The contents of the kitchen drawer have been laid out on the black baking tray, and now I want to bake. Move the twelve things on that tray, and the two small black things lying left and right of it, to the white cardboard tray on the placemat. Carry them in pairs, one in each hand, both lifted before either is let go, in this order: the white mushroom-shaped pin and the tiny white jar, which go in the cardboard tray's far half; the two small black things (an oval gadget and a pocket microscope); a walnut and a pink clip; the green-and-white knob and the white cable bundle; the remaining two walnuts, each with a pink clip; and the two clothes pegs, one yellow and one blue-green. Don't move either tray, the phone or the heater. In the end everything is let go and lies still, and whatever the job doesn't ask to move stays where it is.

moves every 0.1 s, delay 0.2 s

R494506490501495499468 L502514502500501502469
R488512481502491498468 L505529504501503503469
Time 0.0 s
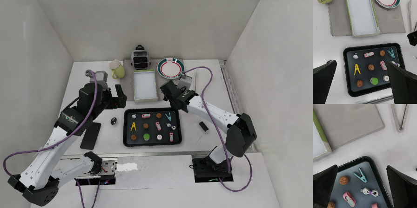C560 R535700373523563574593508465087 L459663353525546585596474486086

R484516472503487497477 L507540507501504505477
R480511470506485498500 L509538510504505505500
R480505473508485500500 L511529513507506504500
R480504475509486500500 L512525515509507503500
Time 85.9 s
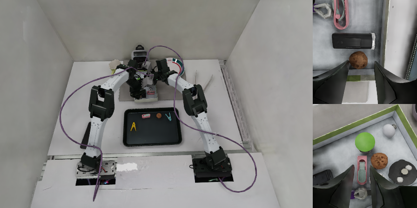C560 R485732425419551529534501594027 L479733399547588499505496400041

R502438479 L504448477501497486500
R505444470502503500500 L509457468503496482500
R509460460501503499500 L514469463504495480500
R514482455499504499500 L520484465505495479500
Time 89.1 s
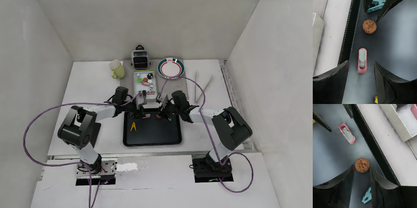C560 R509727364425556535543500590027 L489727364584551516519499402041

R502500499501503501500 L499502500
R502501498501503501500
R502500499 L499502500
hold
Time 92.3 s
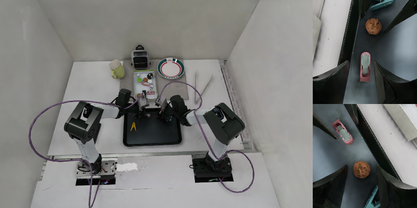C560 R507735365425554539545498589050 L492734366585551517519501402041

R500502500 L498506496
L499502498
hold
hold
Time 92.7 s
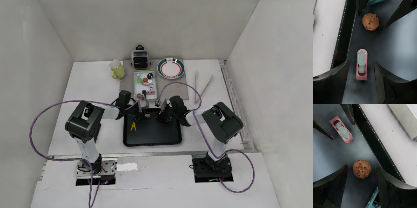C560 R507737364426555538546499589050 L491737365584552516519499402041

hold
hold
R500499500500500501464 L500499500500500500460
R500500500500500501464 L500499500500500500460
R500499500500500500475 L500499500500500500473
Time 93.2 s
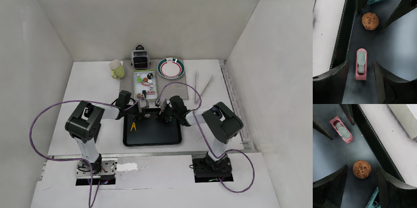C560 R507737364426555539546499589045 L491737364584552516519499402035

R500500500499500500485 L500499500500500500484
R500500500499499500485 L500499500500500500484
R500500499499499500485 L500499500500500500484
R500485500 L500485501
R500471500 L500470501
R498460508500505500490 L498459510500497500490
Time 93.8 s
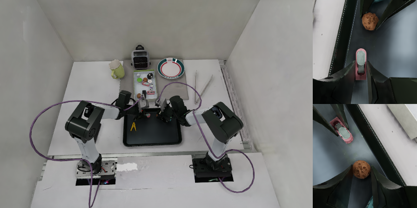C560 R507737365426555539546499589030 L491737364584552516519498402017

R495450518501511501490 L498449521501493500490
R494457527502516501490 L496456534502489501490
R496471530500519500490 L490470539500486502490
R497484530499519498490 L485484543498484503490
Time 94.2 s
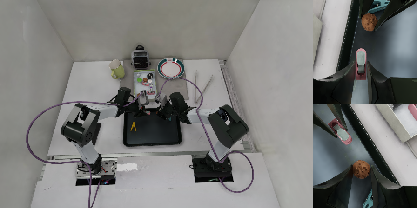C560 R507728367427554542550500587030 L492728366584552517521499402017

R498490532499519498490 L483491546497483504490
R496493534499519498490 L484496549497483504490
R497496534499519498490 L484498549497483504490
R496494534499520499490 L484497549497483503490
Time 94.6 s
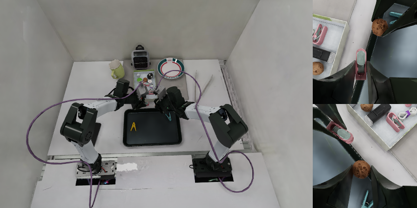C560 R505722375435554553563500578030 L489722378580553528533500406017

R494492534500520499490 L485495550498483503490
R493491534501520499490 L486494550498483503490
R492492534501520499490 L487494550498483503490
R492493533501520499490 L487494550498483503490
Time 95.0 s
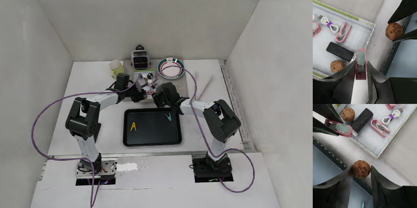C560 R503722385445556562575500566030 L487722391574556538547499411017

R492493533500520499490 L487495550498483503490
R492493532500520499490 L487495551498483503490
R491492531500520499490 L488495550498482503490
R491492530500520499490 L489495550498482503490
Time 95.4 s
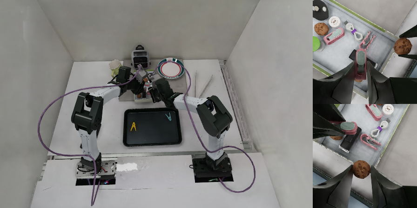C560 R499722394456557570585500553030 L485721405566558547558499419017

R491493528500521498490 L490495549497482503490
R491494528500521498490 L490495549497482502490
R491495527500521498490 L491496548497482502490
R491496526500518497490 L491497547497482502490
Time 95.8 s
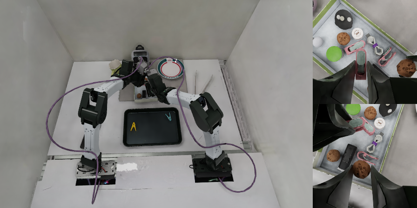C560 R495720403467557576592501539030 L485720419558560555569499428017

R492497525500514497490 L491498546497483503490
R493499524500510497490 L492500545497487503490
R493501524500507497490 L492502543497491502490
R495511519500505497490 L492514532497494502490
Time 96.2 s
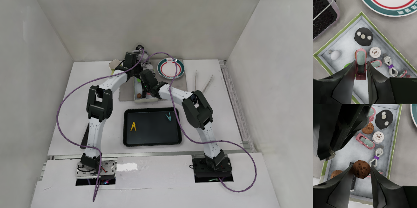C560 R490720411477557579596501527030 L486719432550561561578499437017

R498518516500504497490 L489523521496496502490
R502521511500504497490 L487529511495496502490
R503518509501504498490 L488523508497497502490
R502509509503503499490 L489514508500497501490
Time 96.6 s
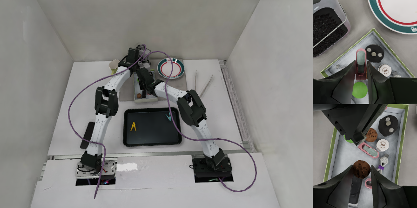C560 R486725416480558579597500524030 L487724444546562563581499441017

R501502509504503501490 L490506507502497500490
R501499510505503501490 L491504508503497500490
R502503508504503500490 L491506508503497500490
R504508506503503499490 L491500510504498500490
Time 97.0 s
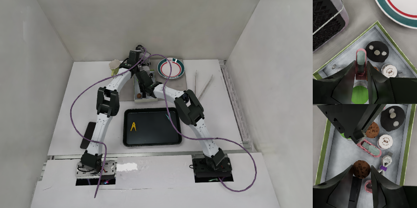C560 R485731416481560578597500524030 L486731443545566560581498442017

R505511505502503499490 L492500510504498500490
R506511504502503499490 L492501509504498500490
R506508504502503499490 L492501509504498500490
R505505504502503499490 L491501508503498500490
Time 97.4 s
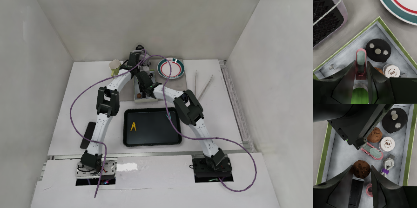C560 R485732417480559579597500524030 L486733443545566561581498442017

R505502504502503499490 L492497508503498500490
R505502504502503499490 L492497507503498500490
R505502504502503498490 L492497507503498500490
R506502504502503498490 L492497507503498500490
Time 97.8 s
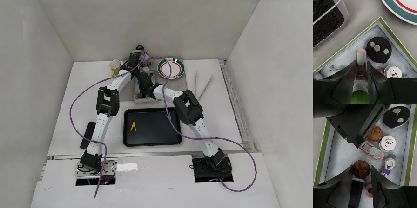C560 R485733417480558579597500524030 L486734444545565561581498442017

R505502503501503498490 L492496505
R505501503 L494495504
R503500501 L497493504
L499492503
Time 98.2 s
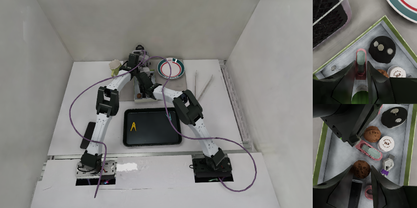C560 R486734418482558580597499523030 L485735444544565562582499443017

L500492502
L501493501
L501493501
L501493501
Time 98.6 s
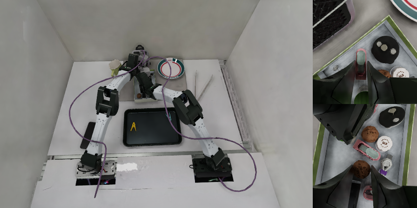C560 R486734418483558580598498522030 L484735445544564563582499443017

L501493501
L501493501
L501494501
L501494501
L501494501
L501494501
L501494501
L501494501
L501495501
L501497500
L501498500
hold
R499498501
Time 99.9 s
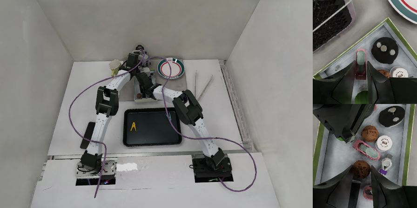C560 R486734418483558580598498522030 L484734445544564563582499443017

R499498501
R499498501
R498498501501500501514 L500500500500500500514
R498498501501500501510 L500499500500500500510
R498498501501500501509 L500500500500500500509
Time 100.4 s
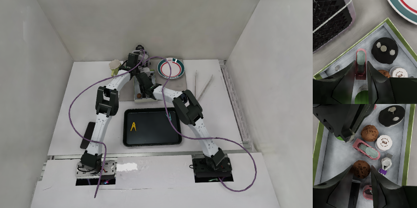C560 R486735418484558580598498522030 L484734445544564563582499443017

R499498501
R499498501
R499498501
R499484501 L500492500
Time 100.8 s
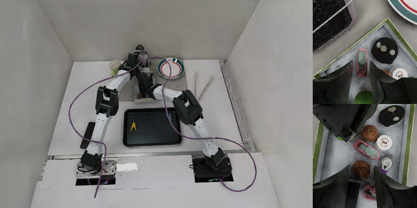C560 R486734418484558580598498522040 L484734445544564563582500443027

R499469501 L500485500
R500455500500499500500 L500471498
R501443499499499500500 L500463495
R509444487498498500500 L500461485497498501500
R517449475496497500500 L500462477495496502500
R524465463494496499500 L500468468494494502500
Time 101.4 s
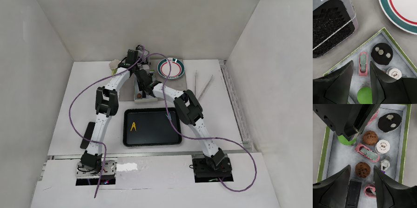C560 R486730418484558579598498521040 L484727447544562565582500443027

R529483456493496498500 L502475462492492502500
R530499454492496497500 L501495454490491503500
R530508454491496497500 L501508451490491503500
R527506457493496499500 L498524448490491503500
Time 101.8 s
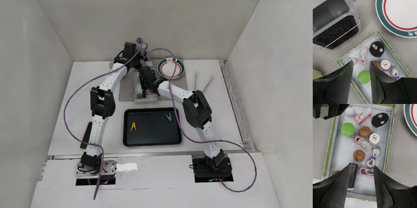C560 R492716410482561578597499524040 L483706441541560569586502448027

R525500458494496500500 L495526452492490502500
R524496459495496501500 L495524456495490501500
R523494460496496502500 L495521459497490501500
R524496460496496501500 L495519459498490501500
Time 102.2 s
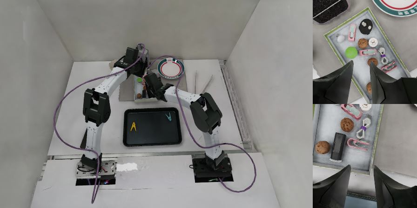C560 R501721396483568571596496526040 L483707423535567566588500453027

R524500459495496501500 L496519459498490501500
R524502459495496500500 L496521458498490501500
R525503459494496500500 L496522457497490501500
R525505458494496500500 L494524456496490501500
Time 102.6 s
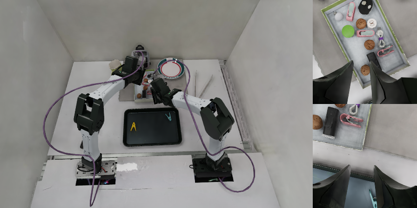C560 R509720385481571568596497529040 L480708410528568568592501461027

R526506457493496499500 L493525456496489501500
R527510455493496498500 L492526455496489501500
R528514455492496498500 L492526454495489501500
R525522459492496497500 L491526454495489502500
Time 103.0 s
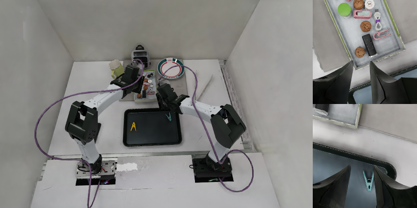C560 R516721376480573565595499531040 L478709398524569569594501467027

R521527464492496497500 L490526454495489502500
R513522475493496497500 L489528453495488503500
R507515484495497498500 L489529452494488503500
R501505491498497500500 L488530452494488503500
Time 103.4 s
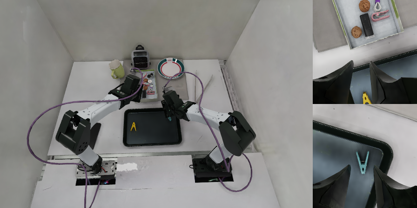C560 R524725364480577560594499533040 L477710382519569570597499474027

R501503493 L486531451493488504500
R501503493 L483534449492487505500
R502504493 L482535448491487506500
R502503493 L483534461491489507500
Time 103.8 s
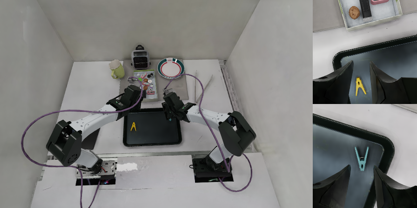C560 R525727363480579559594499533040 L477711371516568571598497481027

R501502495 L481536464491490507500
R500501498 L481537468492490508500
R500501499 L480540466492491509500
L483535472492493509500
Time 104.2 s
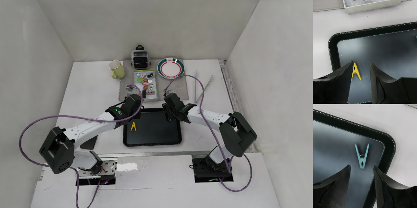C560 R525728362479579558594500534040 L476713360513569571599495487027

L484534478493493508500
L483535483494493508500
L482537483494494509500
L484535484494495509500
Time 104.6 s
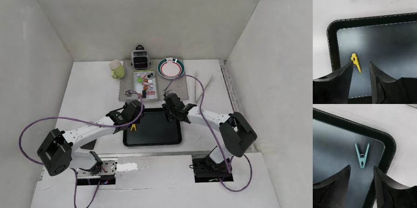C560 R525728361479579557594499535040 L475717353509571569600495493027

L487531486495496508500
L487530487495496507500
L486532487495496508500
L487531488496496508500
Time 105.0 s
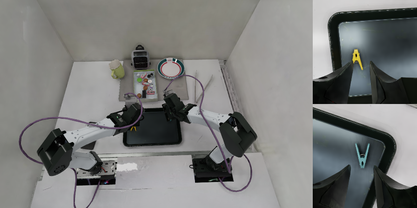C560 R525728361479579557594499535040 L474720351507573568600495495027

L488527490496496508500
L489525491496497508500
L488524493496497508500
L488524493496497508500
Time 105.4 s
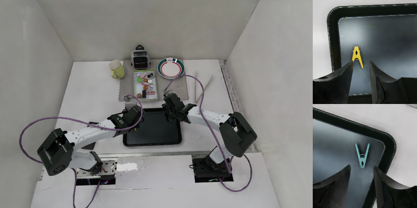C560 R525728361479579557594499535040 L473722349506573568600495497027

L487524493496498508500
L487524493496498509500
L488522493496498508500
L492515495497499506500
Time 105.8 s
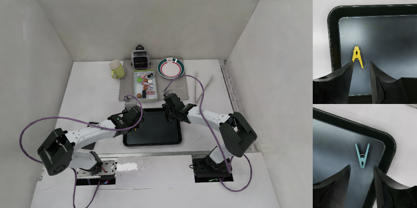C560 R525728361479579557594499535040 L473723349505573568600495498027

L496507497499499503500
L498501499
hold
L499501499
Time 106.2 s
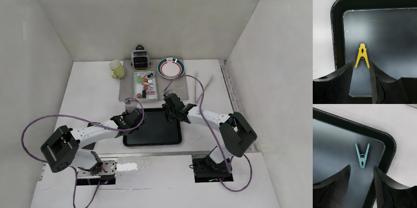C560 R525728361479579557594499535040 L470728347499575566600502500027

L499501499
L499501499
L499501499
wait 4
R500508502500500500511 L499509501499501500526
R499515503500500500511 L500515502500501500526
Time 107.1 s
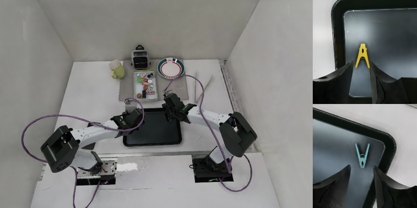C560 R525728361479579557594499535040 L470728347499575566600502500027

R499520504500500500508 L501519503500501500519
R499517504 L505512506
R498514504 L508507509502501497500
R498509506 L509504510503501496500
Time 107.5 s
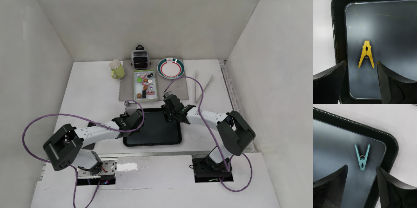C560 R525732361479579557594499535051 L468733346496577564600505500052

R498511506 L507505509503501496500
R499513504 L505507508502501497500
R500513504 L505506509502501497500
R500512504 L506506510502501497500
